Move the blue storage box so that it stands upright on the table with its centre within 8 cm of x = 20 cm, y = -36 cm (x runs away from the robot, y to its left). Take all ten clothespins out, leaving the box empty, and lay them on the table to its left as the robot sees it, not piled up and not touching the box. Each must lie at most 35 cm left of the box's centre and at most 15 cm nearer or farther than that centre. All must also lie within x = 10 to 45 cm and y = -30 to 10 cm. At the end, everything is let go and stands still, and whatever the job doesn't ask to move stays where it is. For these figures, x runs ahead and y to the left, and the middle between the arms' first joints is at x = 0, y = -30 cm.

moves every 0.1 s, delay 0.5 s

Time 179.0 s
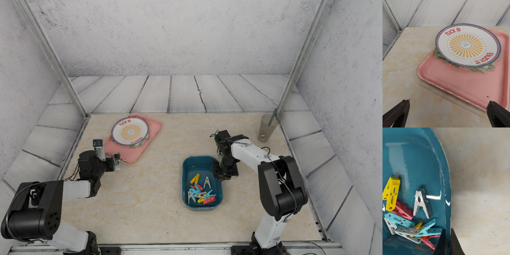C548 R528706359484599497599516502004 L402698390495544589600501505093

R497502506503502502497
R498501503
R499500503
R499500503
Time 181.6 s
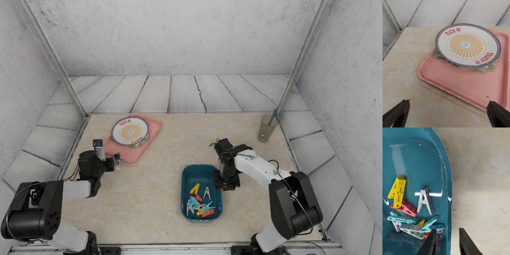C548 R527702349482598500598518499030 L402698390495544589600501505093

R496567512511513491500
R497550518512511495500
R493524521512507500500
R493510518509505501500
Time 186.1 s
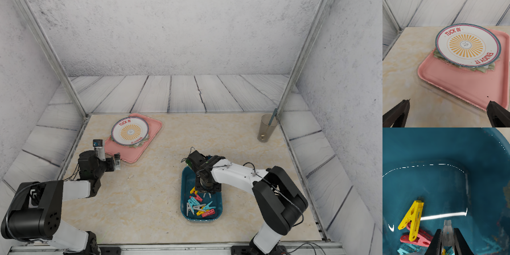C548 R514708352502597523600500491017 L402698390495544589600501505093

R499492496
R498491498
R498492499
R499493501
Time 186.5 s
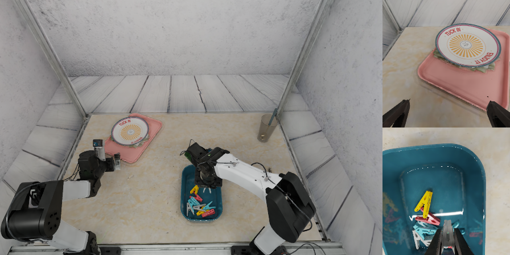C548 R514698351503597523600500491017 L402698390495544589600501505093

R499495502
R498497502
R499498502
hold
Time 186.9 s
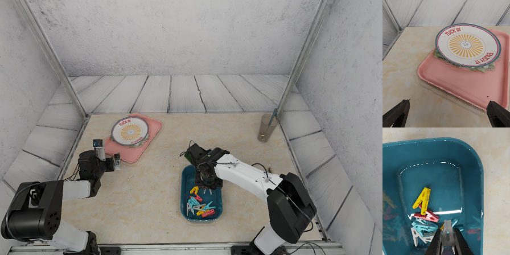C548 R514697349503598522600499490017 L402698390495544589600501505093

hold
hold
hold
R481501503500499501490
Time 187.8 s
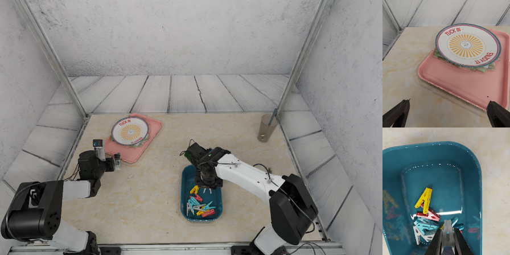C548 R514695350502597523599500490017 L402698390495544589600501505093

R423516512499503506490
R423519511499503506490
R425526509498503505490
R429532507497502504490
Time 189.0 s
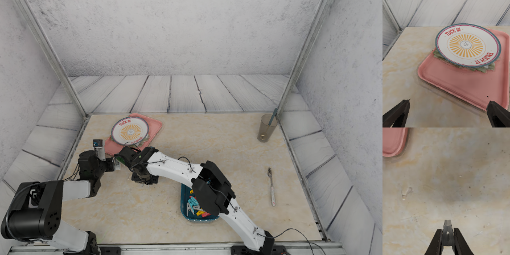C548 R448707361486595529598516493017 L402698390495544589600501505093

R501517496497500499490
R501517496497500499490
R502517496497500499490
R501513497
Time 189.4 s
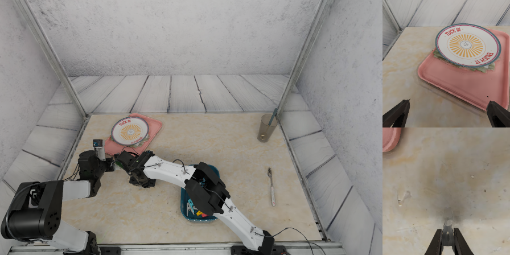C548 R445713362485595529598518492017 L402698390495544589600501505093

R501509499
R500505500
hold
hold
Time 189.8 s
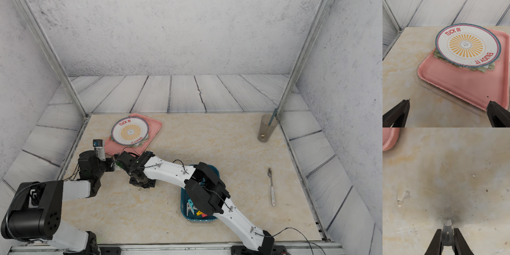C548 R445714361485595528598519491017 L402698390495544589600501505093

hold
R501500500500500499514
R501500500500500499514
R501500500500500499512
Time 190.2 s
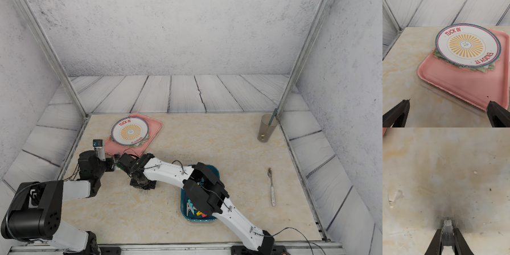C548 R445717361485595527598518491017 L402698390495544589600501505093

hold
R500498500
R500498501
R504480496
R509463490
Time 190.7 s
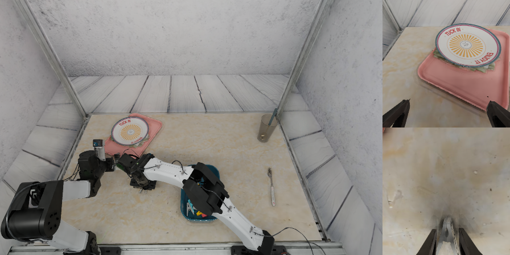C548 R445717361485595526598518491029 L402698390495544589600501505093

R525446485501505501500
R538427481502509502500
R556426483502513503500
R568436489503514502500
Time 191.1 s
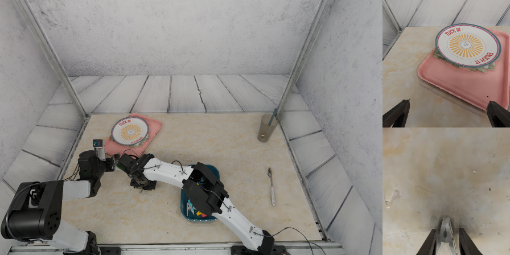C548 R446717360486596526598517491029 L402698390495544589600501505093

R579461495502515500500
R585478503501516498500
R586491508501516499506
R582496510503515500506
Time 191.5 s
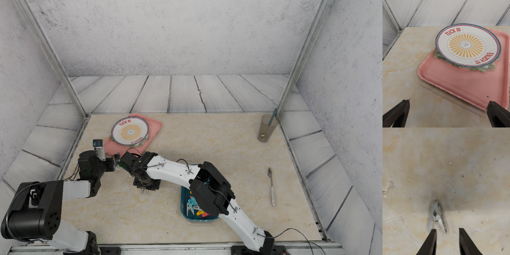C548 R453707356489596524598515486029 L402698390495544589600501505093

R571512511504514501500
R560526512505513502500
R535532511505509502500
R515531510505506503500
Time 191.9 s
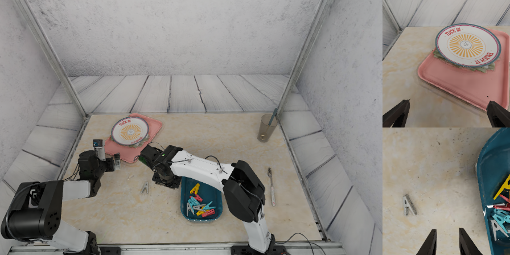C548 R477696352494597524595513472031 L402698390495544589600501505093

R498513511507502504500
R495504510507501504500
R497500507505501502500
R501500505503501501500
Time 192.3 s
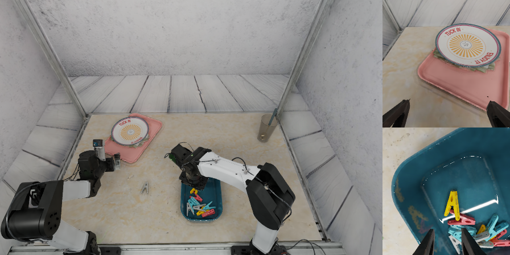C548 R502703353501597522589509456035 L402698390495544589600501505093

R503500503
R504501502
R503501500
R503500500
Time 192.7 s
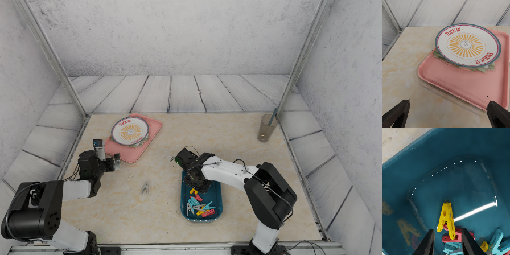C548 R503708355499597525588513453035 L402698390495544589600501505093

R501498501
R500497501
R500497501
R500497500
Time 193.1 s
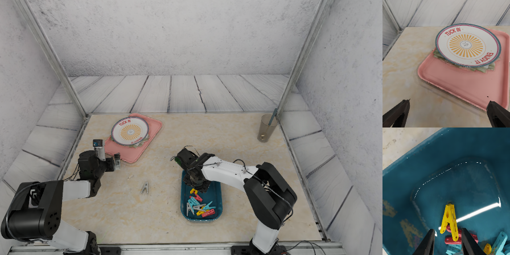C548 R503709356499596526587514453035 L402698390495544589600501505093

R500497500
R500497500
R500498500
R500498500
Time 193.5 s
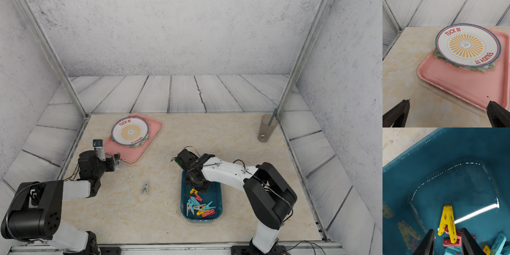C548 R504709356499596527587513453035 L402698390495544589600501505093

hold
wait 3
R501509502
R501517505
R500521506
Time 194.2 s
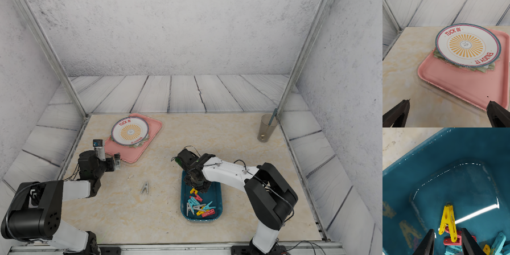C548 R503709356499596527587514453035 L402698390495544589600501505093

R498523507
R497522506
R498520504
R499514503
R499511502
R499510501
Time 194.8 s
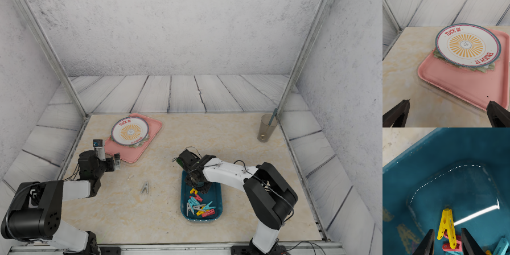C548 R504711357499596528587515453035 L402698390495544589600501505093

R500510500
R501510500
R501510500
R501509499
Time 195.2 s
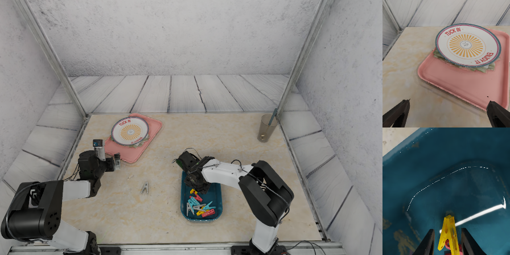C548 R503714358498596529587516453035 L402698390495544589600501505093

R500504499
hold
hold
hold
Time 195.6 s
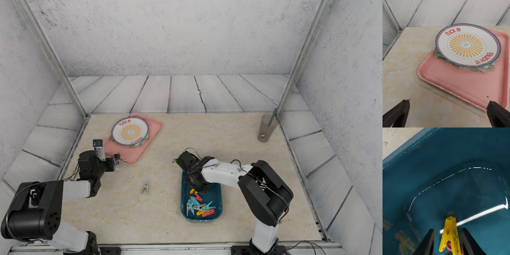C548 R503715358498596529587516453035 L402698390495544589600501505093

R499500500500500500465
R499500500500500500465
R499500500500500500482
R499500500500500500482
R499500500500500500482
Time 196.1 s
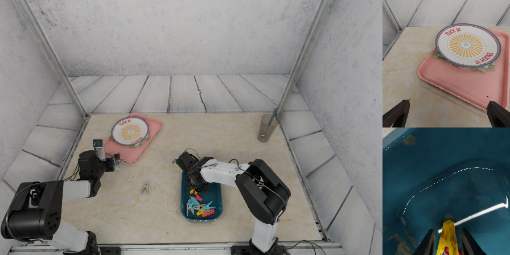C548 R504716358499596528587514453035 L402698390495544589600501505093

R499491497
R500481495
R500463491
R500444489
R498435490502500502490
R499438490
R504462490
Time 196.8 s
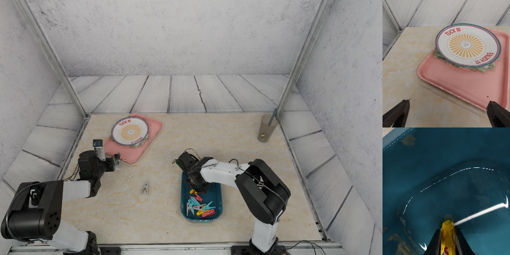C548 R504717358500596527587514453019 L402698390495544589600501505093

R506481489
R506492490
R503491494
R500491496
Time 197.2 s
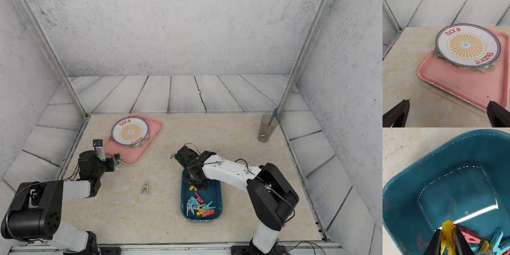C548 R503703357498596528587515454019 L402698390495544589600501505093

R499490498
R499490499
R499491501502501502490
R499494502
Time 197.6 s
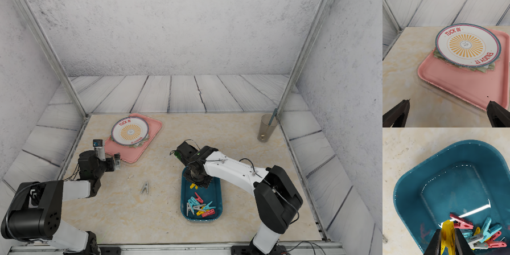C548 R504698355500597526588513453019 L402698390495544589600501505093

R499497502
hold
hold
hold
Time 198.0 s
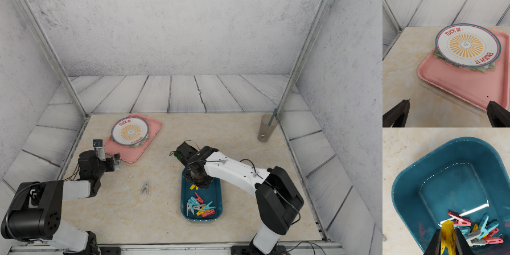C548 R504697354500597526587513453019 L402698390495544589600501505093

hold
R484501497500496499490
R468502494499493499490
R448504490498489499490
R439511487496487498490
R437515485495486497490
R437517484495486497490
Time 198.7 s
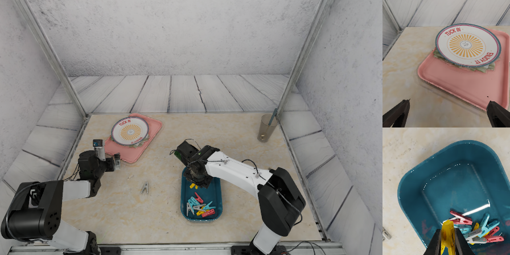C548 R503695354499596527587514453019 L402698390495544589600501505093

R437519483494486497490
R438522482494485497490
R439528481493485496490
R441534481493484495490
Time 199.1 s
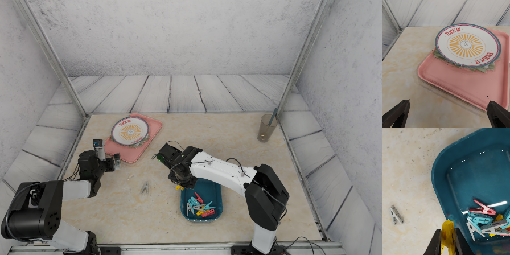C548 R486694352494596528592516465019 L402698390495544589600501505093

R452548483493483495490
R462560484493483494490
R482555488494488494490
R489543494495492497490
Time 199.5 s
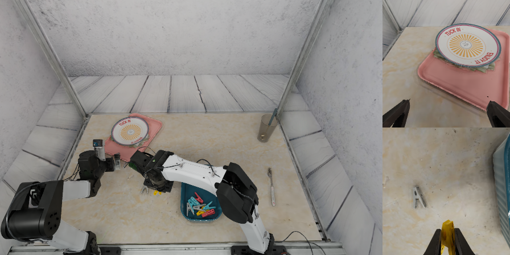C548 R463697348490596526597515479019 L402698390495544589600501505093

R495525496497495500490
R497516497497497501490
R500516496497497499490
R501514496497498499490
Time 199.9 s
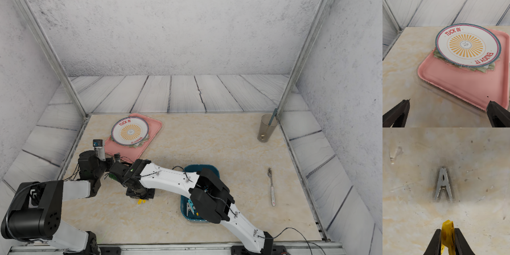C548 R447708344491597521599511493019 L402698390495544589600501505093

R502514496497498498490
R502514496497498498490
R503513496497498498490
R503512497497499498490
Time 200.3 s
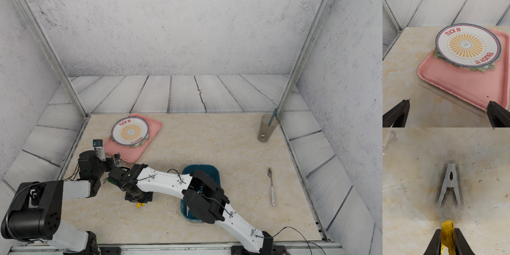C548 R445714344490598520599511497019 L402698390495544589600501505093

R502510498
R501506500
hold
hold
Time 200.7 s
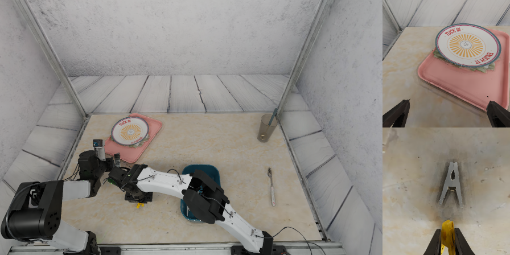C548 R445714343489598519599511498019 L402698390495544589600501505093

hold
hold
hold
hold
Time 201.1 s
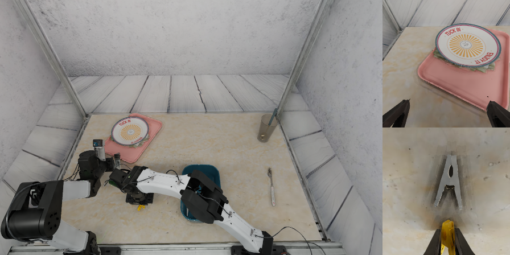C548 R445717342491598516600509499019 L402698390495544589600501505093

hold
hold
R499499500500500500514
R500499500501500500513
R500499500500500500511
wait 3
R504482497
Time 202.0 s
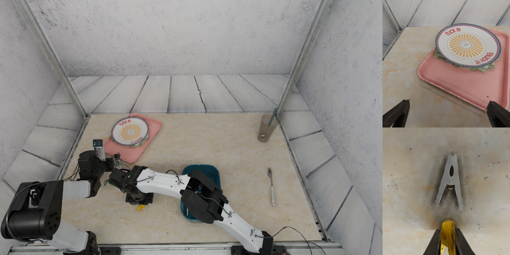C548 R445717342491598516600509499025 L402698390495544589600501505093

R508464494500498501500
R525446493500493501500
R540429493500488503500
R559430498500484505500
R572441506499483505500
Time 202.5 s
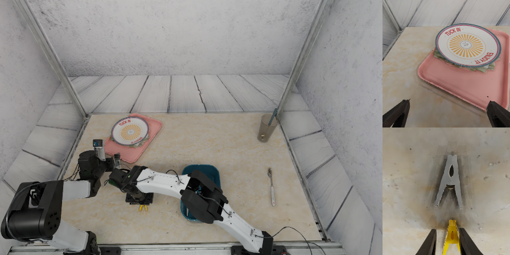C548 R445717342491598516600509499030 L402698390495544589600501505093

R579466514499482503495
R578483516499480503495
R574498515499478503492
R570503516499476505495
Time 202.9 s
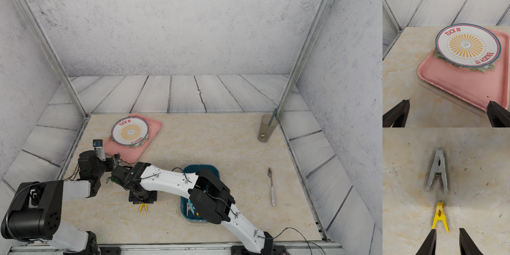C548 R452706339491599514599508506030 L402698390495544589600501505093

R558518516500476506500
R549533515500475507500
R526538509501478506500
R507535506503482507500
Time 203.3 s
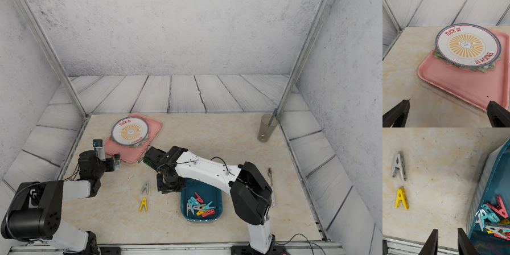C548 R480695344489599509598509518025 L402698390495544589600501505093

R492517506505487508500
R490509505504492507500
R492502503502496505500
R495501501501498503500
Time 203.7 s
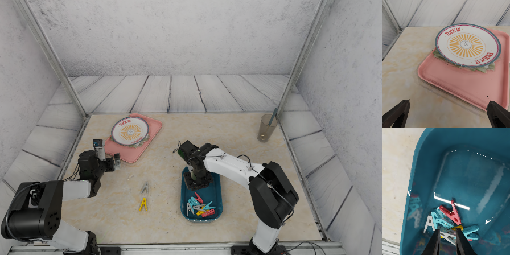C548 R503704348488599502594511533021 L402698390495544589600501505093

R497502499
R498502499
R498501498
R499501498
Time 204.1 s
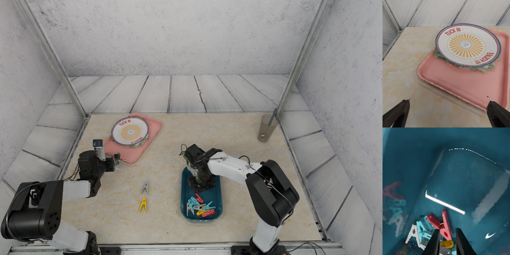C548 R504710349484599502589513544021 L402698390495544589600501505093

R500501498
hold
hold
hold
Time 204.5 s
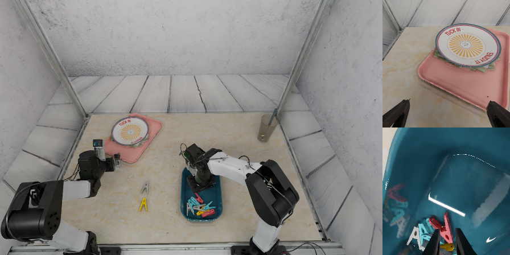C548 R503710350482598503588514546021 L402698390495544589600501505093

hold
R501505499500498501500
R501511499
R500514499
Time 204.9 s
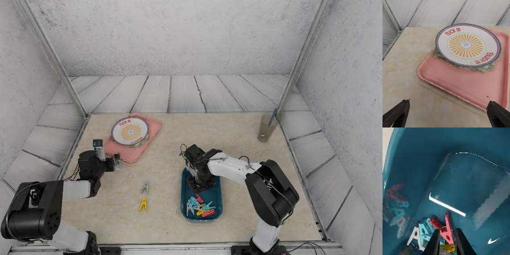C548 R503711349482598502588515546021 L402698390495544589600501505093

R498513502
R496512504
R496511503
R497507502
R498504502
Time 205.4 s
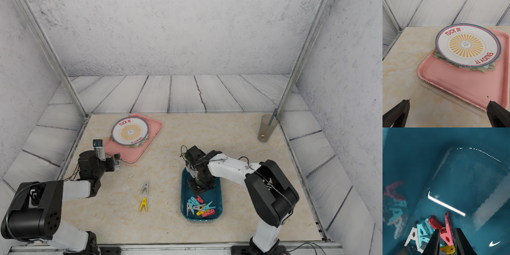C548 R504713348482598501587516547021 L402698390495544589600501505093

R499502502
R500502501
R500502500
R500502500
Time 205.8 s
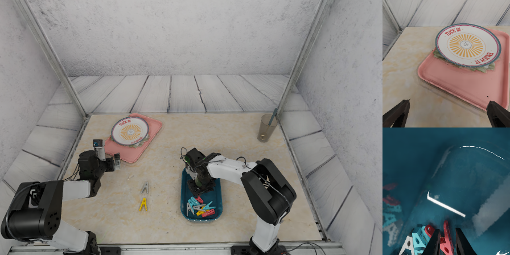C548 R503716349481598502587516547021 L402698390495544589600501505093

R500502500
hold
hold
hold
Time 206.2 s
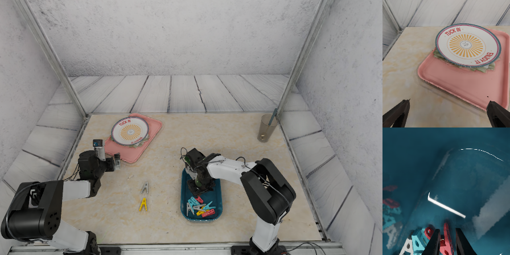C548 R503716349481598502587516547021 L402698390495544589600501505093

hold
R500500500501499500479
R499499500501499500479
R500500500500499500494
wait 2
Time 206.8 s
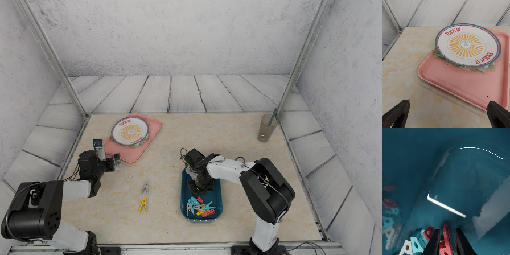C548 R503717349481598502587516547021 L402698390495544589600501505093

hold
R502490499
R504480499
R506461499
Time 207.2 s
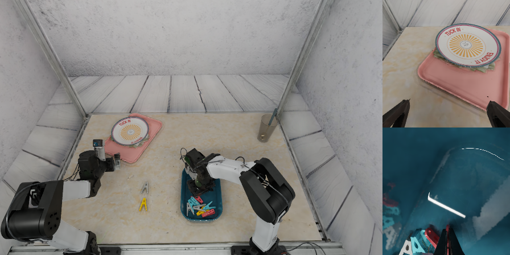C548 R503717349481598502586516548004 L402698390495544589600501505093

R507442500
R506435502503501502497
R508439499
R510462495
R510481494497501498497
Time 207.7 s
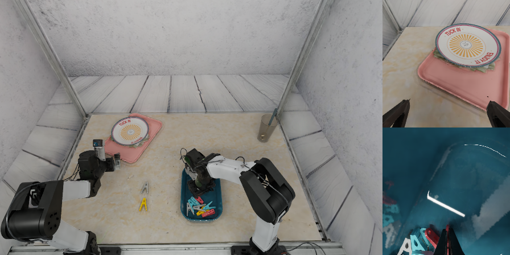C548 R504716348482598500586516548004 L402698390495544589600501505093

R508491495498501498497
R505492497
R502491500
R501491501
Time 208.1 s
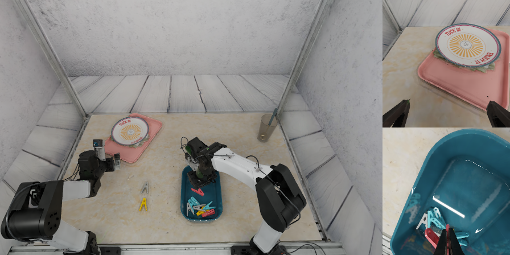C548 R503699350479598504586516549004 L402698390495544589600501505093

R501491502
R500492503
R500494502
R500497502
